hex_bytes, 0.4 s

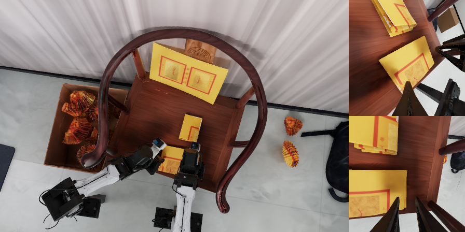R 96 1302 63, 27 92 28, 95 -22 -20, 34. L -54 1310 81, 66 74 11, 62 -45 -64, 0. Camera 1374, 0 98 21, 100 0 0

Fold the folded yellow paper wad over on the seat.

7687BA9157FE7FE7FFA507827A49018057FC7FDFFF
